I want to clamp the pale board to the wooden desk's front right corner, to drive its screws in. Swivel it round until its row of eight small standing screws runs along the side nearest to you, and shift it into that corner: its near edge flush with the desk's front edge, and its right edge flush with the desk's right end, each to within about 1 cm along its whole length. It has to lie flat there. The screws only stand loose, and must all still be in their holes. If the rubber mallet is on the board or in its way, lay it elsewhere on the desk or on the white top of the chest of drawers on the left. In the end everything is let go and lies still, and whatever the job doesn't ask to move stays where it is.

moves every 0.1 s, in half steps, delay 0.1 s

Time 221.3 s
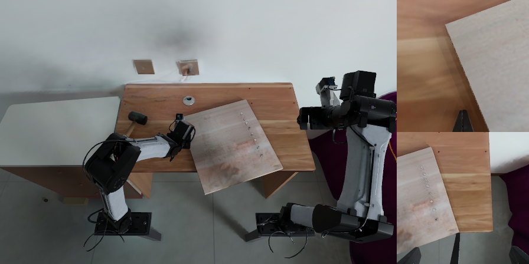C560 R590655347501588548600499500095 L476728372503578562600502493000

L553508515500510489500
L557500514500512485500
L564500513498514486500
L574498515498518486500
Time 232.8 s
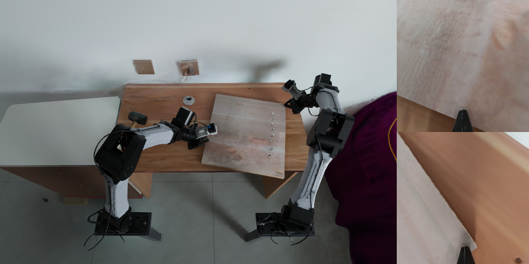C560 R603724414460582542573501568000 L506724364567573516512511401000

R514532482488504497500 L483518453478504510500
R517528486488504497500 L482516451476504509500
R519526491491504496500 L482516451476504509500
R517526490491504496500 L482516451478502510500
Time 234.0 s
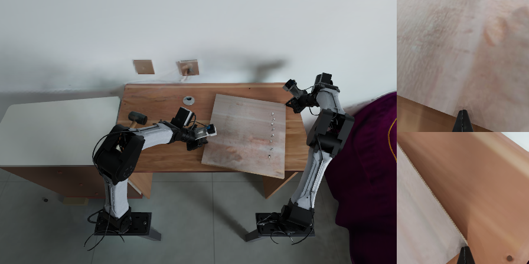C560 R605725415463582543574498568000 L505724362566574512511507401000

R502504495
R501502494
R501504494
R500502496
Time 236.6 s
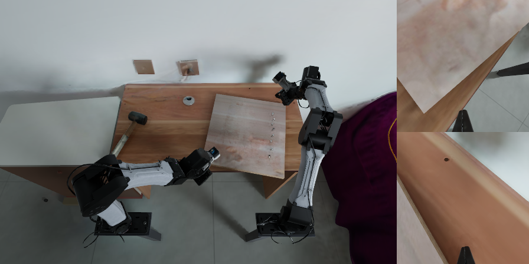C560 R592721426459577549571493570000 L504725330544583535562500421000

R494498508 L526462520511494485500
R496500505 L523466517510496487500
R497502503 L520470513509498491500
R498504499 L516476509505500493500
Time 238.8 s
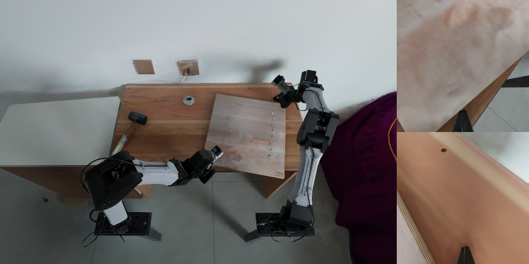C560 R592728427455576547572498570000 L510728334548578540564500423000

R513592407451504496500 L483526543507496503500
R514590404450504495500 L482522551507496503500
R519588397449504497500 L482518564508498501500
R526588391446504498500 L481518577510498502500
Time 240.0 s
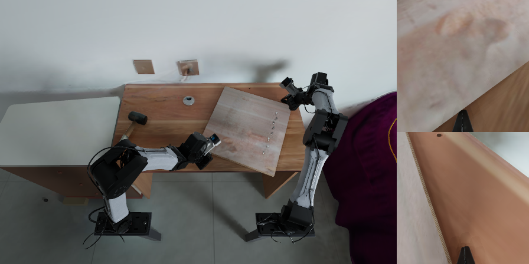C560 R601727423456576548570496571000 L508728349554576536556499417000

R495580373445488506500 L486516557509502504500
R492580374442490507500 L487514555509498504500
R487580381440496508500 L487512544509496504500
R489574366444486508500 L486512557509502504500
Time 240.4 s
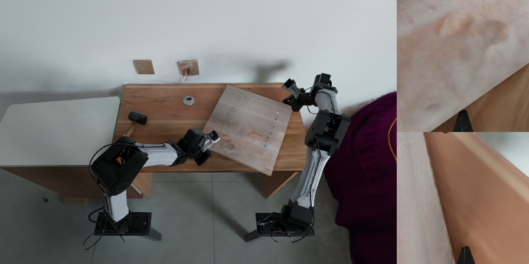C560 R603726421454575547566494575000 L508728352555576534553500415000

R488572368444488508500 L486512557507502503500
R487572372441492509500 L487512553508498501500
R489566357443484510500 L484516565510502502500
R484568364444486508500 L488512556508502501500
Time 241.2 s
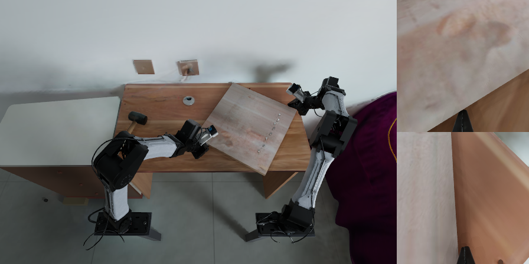C560 R608725414451575545557489581000 L505728360556577531548500412000

R475550364446482509500 L489510559508506501500
R472542361448478510500 L489514561508510501500
R471536358448476510500 L491518560509512500500
R474524381452480509500 L492516542504512500500
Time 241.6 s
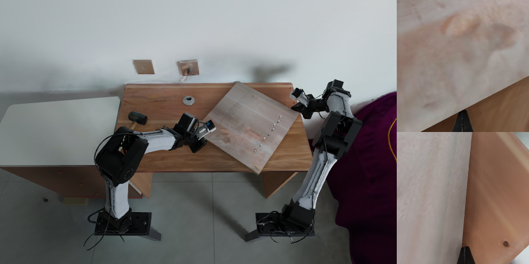C560 R611726409451577541551487585000 L503729366557577529545500411000

R475514404459486508500 L494514524503508499500
R471506428465490509500 L496518505500506500500
R471502446473492508500 L497518497
R474500456475492507500 L495518496497506501500
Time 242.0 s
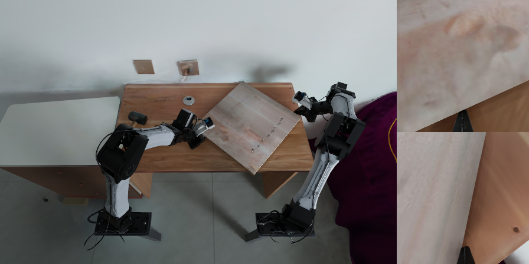C560 R613726404450579537548489587000 L502729369557577528543502409000

R476502461477494507500 L494520493496506500500
R478506466480494506500 L493520490496504500500
R481510474485496504500 L492520488494504499500
R484510477488496503500 L491524485493504501500
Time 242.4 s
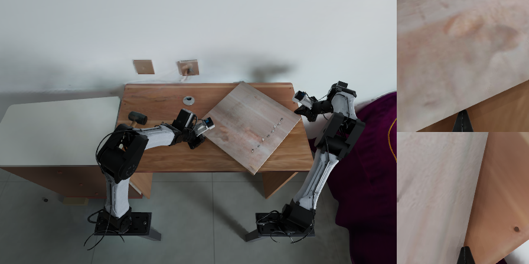C560 R613725403450579535547491588000 L502729369557577528542502409000

R487510481488496503500 L492528483491504500500
R487510481488496503500 L492526483491504500500
R487510481488496503500 L492530483491504500500
R485508480488496503500 L492534483491504500500
R485510480488496501500 L492536483491504500500
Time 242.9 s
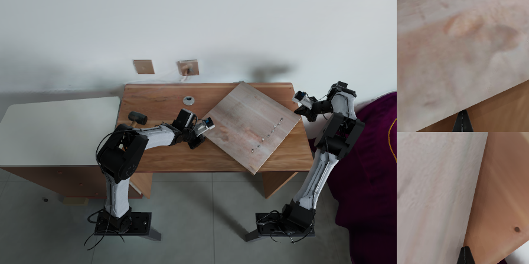C560 R613726404450579535547491588000 L502729369557577528542502409000

R500500500500500500500 L500500500500500500500
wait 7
R500494515504504500500 L499504497
R501490533512508499500 L495508496
R501502533506508501500 L494514493497500501500
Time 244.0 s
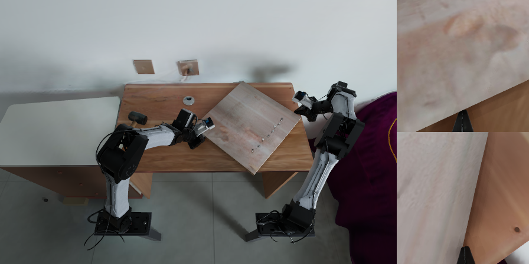C560 R613726404450579535547491588000 L502729369557577528542502409000

R500514529498506504500 L493518490
R498524514494504504500 L491524490497500503500
R495530498495504502500 L489530486
R479530464484504506500 L489532491496498505500
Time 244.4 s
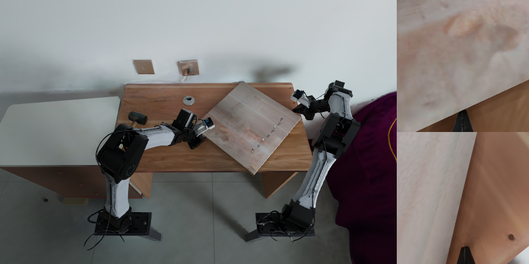C560 R613728408450579537549490587000 L502729369557577528542502409000

R468546440471502507500 L487536494498498505500
R472546444469502506500 L487534494496498505500
R467548431462500507500 L486530502500496504500
R458548412453498512500 L486524511503496503500
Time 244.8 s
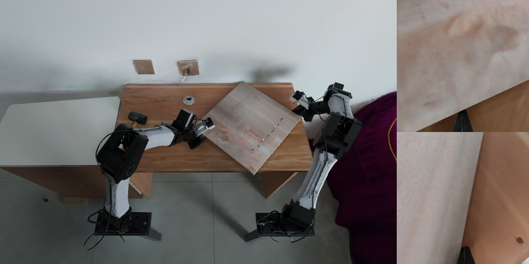C560 R611728406448577537550492586000 L502729369558577529542503409000

R456544402449498512500 L483524514
R454542392444498513500 L479522519
R451538378441498515500 L473520525504496502500
R447536367438498516500 L470518533504498500500
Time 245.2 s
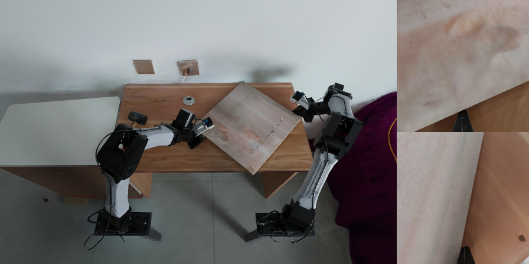C560 R611728405448577537550492586000 L501729370558577529542502409000

R446532356441496515500 L468518547
R444526349445496515500 L472518558503500497500
R444524344452496514500 L481514573
R446518345457494514500 L493512580502504495500
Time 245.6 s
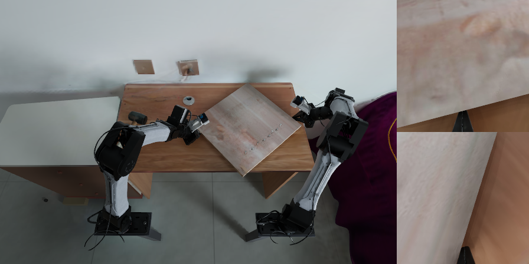C560 R609728394447579531552501586000 L496728377556576531545503411000

R449516353462494512500 L510516581501506494500
R453516363467492510500 L525516577500508491500
R454512371472494509500 L536520571495510491500
R456506376474494510500 L549526563493512490500
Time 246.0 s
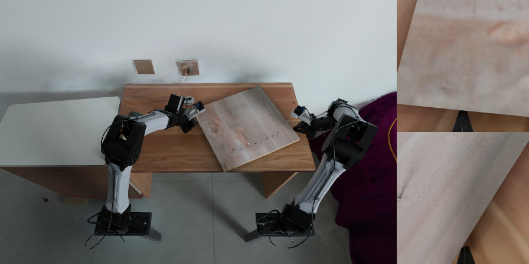C560 R607728379446580526552507585000 L493728393555576535548505413000

R453502379474494508500 L559532555491514491500
R451502384476492509500 L565534546489514491500
R455502410479492508500 L554538515486514492500
R454502421481494509500 L554544502484514493500
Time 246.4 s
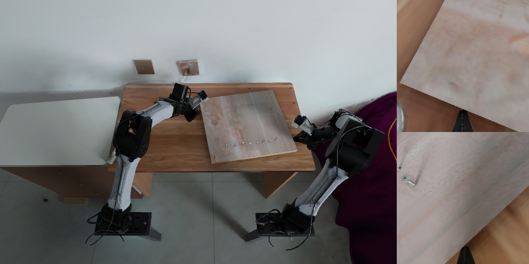C560 R604729366445580524552511585000 L497728408556574536549506413000

R454500427483494508500 L553548495481514494500
R456498430483494508500 L552548490483514495500
R472492450487494505500 L541550477485512495500
R488488473490496502500 L528550462484510497500
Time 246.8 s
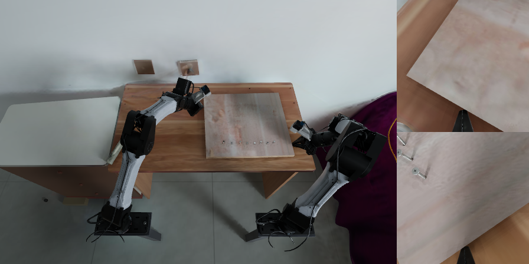C560 R602729361445581522552511585000 L500729414557574536549505413000

R496486479493496501500 L524548460484508497500
R503486484496496500500 L523548462483508499500
R506488487496498498500 L521548463485508500500
R511490494499498497500 L520546465485508500500
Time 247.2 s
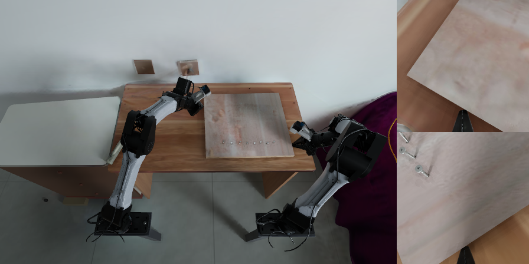C560 R602728360445581521551511586000 L500729415557574536549505413000

R514492498500500496500 L517546466485506500500
R519494502502500495500 L516546468485506500500
R523496503503500493500 L514544469486506502500
R521496503502500495500 L515546467486506502500
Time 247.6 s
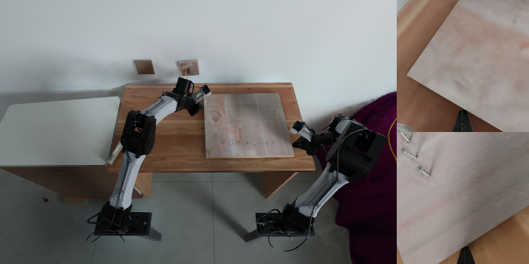C560 R602728360445581521550511586000 L500729415557574536549505413000

R520500504502500495500 L515546467486506502500
R517498505502500495500 L515546467486506502500
R516502503502500495500 L515546467487506501500
R500500500500500500500 L500500500500500500500
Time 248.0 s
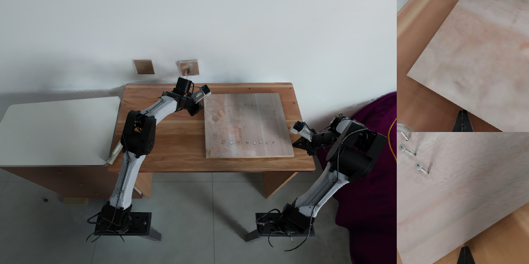C560 R603729360446581521550511586000 L500729415557574536549505413000

hold
hold
R504500500
R504500500
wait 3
R509496500 L492498499
R517494501 L486496498
R520482500 L481484498
R522472499 L477474498
R513436501503510499540 L478464495
R504406506503522499540 L481454487
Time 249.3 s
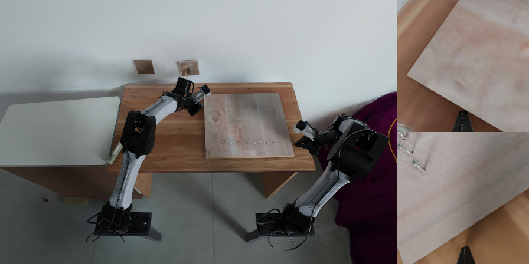C560 R605727361445581522551511585008 L500729414557574536549505413000

R483396547505536498540 L485450474498488499500
R469390591511546496540 L487444466501476498500
R453418630512554497540 L487444466503464497500
R445446655514558498529 L497442472508460497500
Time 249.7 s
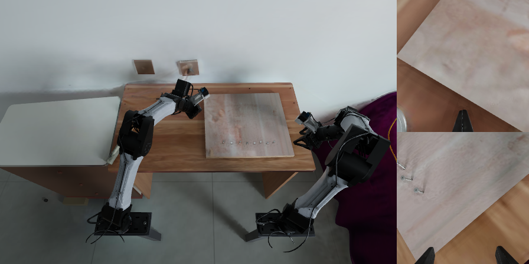C560 R603717367451582529563510577074 L498728408553578534553501415000

R452462667516564498513 L497448481509456495500
R464464675517568497505 L491452485509452495500
R473464680519570495500 L486456487509450495500
R476470684519570495500 L484456486511448496500
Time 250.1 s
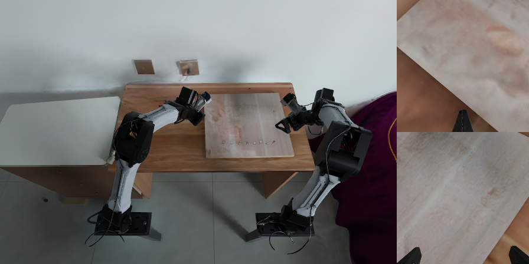C560 R590715388459581541579509560094 L500727399546579540566500425000

R473472680519570495500 L485456485511448494500
R473468680520570494500 L486456483511448494500
R474462679520570494500 L486456483511448494500
R474460677522572494500 L483458484511448496500
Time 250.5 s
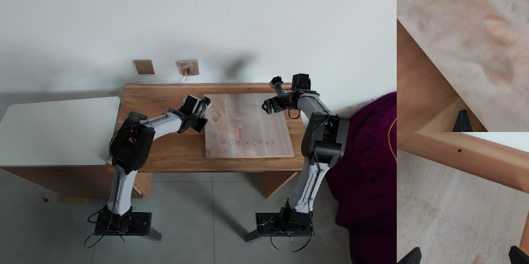C560 R581716413475581552593505537094 L500726391536581547579500439000

R477474667522568494500 L482460481511450496500
R478494654521564496500 L480464480509454495500
R492520602512548497500 L479468488509464495500
R508536556506534496500 L477470497511474496500
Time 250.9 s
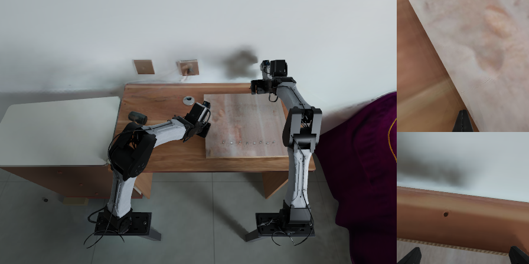C560 R572717439491577564599501512094 L501726384527581552589500454000

R520520520503522497500 L477472507511482496500
R522486519510516498500 L479470513511486496500
R520460524514512498500 L486466518512490497500
R517456525517510497500 L487464519512490497500
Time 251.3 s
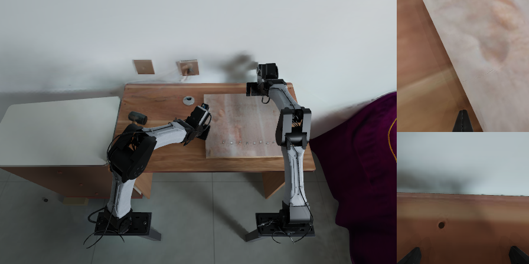C560 R571726440496580560600501504094 L500727382523581553592500460000

R517456525517508497500 L488464517512492497500
R515456524517508497500 L488464517511492496500
R514458524514506498500 L491468516511494496500
R509460519513504499500 L493480512508496497500
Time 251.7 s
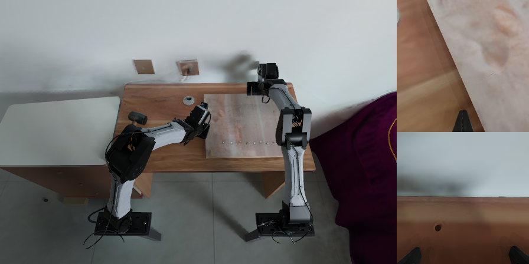C560 R572725441499579561600500502094 L499724383523579556592501462000

R504466515512502499500 L495496507
R500476509507500499500 L496506500
R498482504 L496506500
R498486499 L498506499
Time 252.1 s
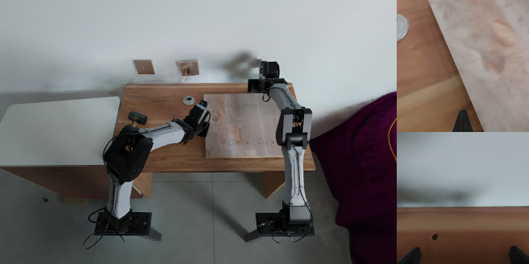C560 R574723443500576565600500500094 L499721384523577559593501463000

R496486498 L498506499
R496486498 L498506499
R498488499 L498506499
R498494499 L498506499
L498504499
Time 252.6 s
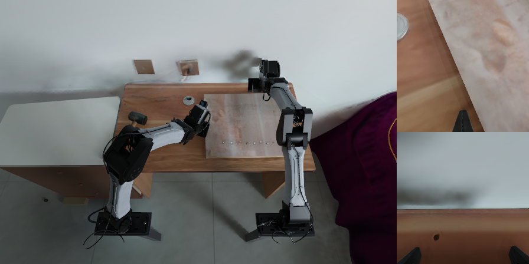C560 R574720443500575566600500500094 L499721384523577559593501463000

R497506497
R497506497
R499506497
R499506497
R499506497
R499506497
R499506497
R499506497
R499506497 L498508504
R499506497 L497516507498498499500
R499506497 L499530508
R501504498 L502542505
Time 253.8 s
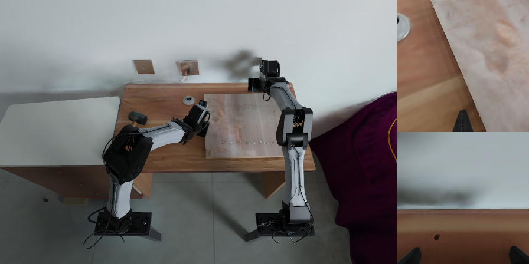C560 R574720443500575566600499500094 L498721384523577560593501463000

L508558497495500502500
L511564490491500505500
L527550488493504501500
L545536487495508498500
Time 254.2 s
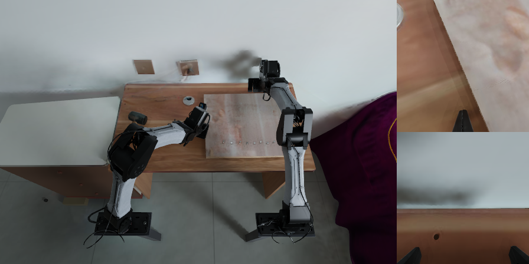C560 R574721443500575566600499500094 L498728385522578558593501464000

L559520491497510492500
L569518487496512489500
L566518485495510491500
L572516486494510493500
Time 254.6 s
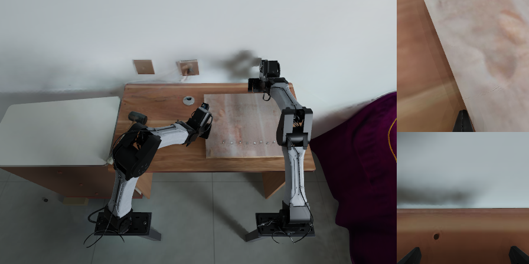C560 R574721443500575566600499500094 L501729386523577560593500464000

L586520483494512493500
L598524480492514492500
L610524474492516492500
L616528470490518493500
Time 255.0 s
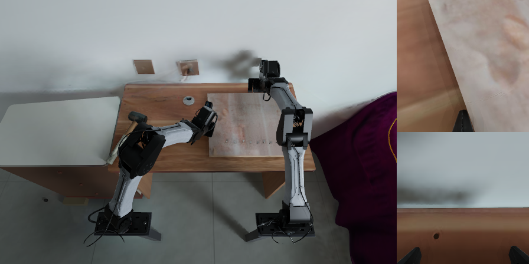C560 R574721443500576565600499500094 L506729389522576561594500466000

L618528465490518493500
L620530461488518493500
L611534457487518494500
L604536457487518494500
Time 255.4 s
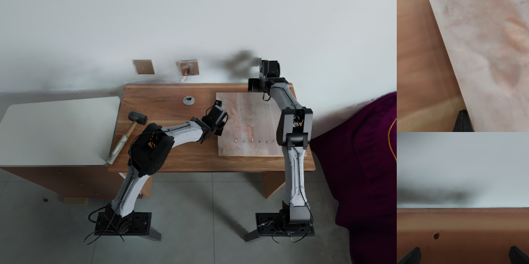C560 R574721443500576565600499500094 L517728390523575562594500465000

L582540453486518496500
L553538455487516499500
L532532457488512501500
L522530460488512501500
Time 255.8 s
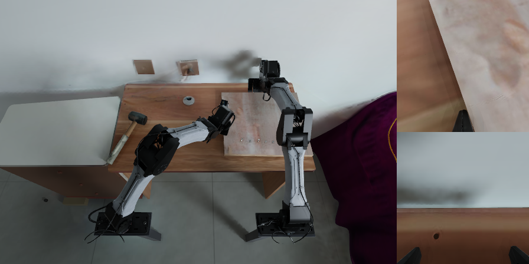C560 R574721443500576565600499500094 L523728391524574562594499465000

L515528461489510504500
L510528463489510504500
L505526463489508506500
L500524465490508507500
L495522467490506509500
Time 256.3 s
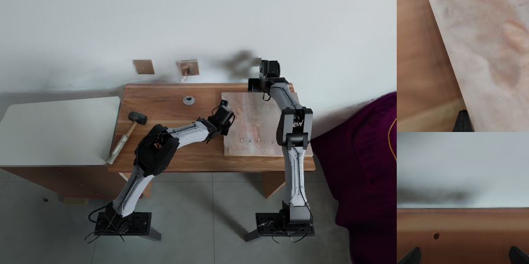C560 R574721443500576565600499500094 L523728391524574563594499465000

L493522466490506509500
L495522467489506510500
L495522467487506510500
L495522467487506510500
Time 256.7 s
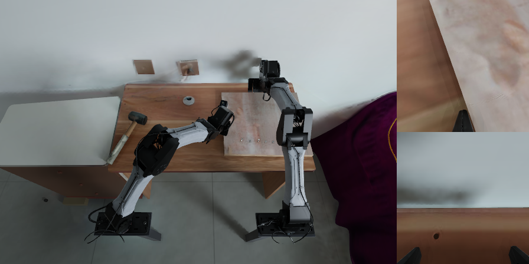C560 R574721443500576565600499500094 L523728391525573563594499465000

L497522468487506510500
L500500500500500500500
L500500500
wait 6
R493520497495502502500 L494498499
R485542494492502503500 L485494500
